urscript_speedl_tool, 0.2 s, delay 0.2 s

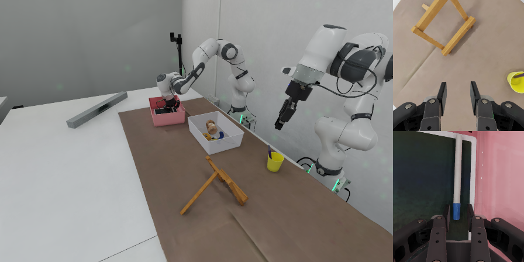R -175 696 1418, 14 90 40, 92 -28 29, 28. L 310 373 646, -31 95 -8, 34 19 92, 34. Camera 727, 0 53 85, 100 0 0

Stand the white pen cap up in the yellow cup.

speedl(in_tool([0.001, -0.002, 0.000, 0.02, 0.01, 0.00]), a=5) # right
rq_move(255) # right
speedl(in_tool([0.000, 0.000, 0.000, 0.00, 0.00, 0.00]), a=5) # left
rq_move(154) # left
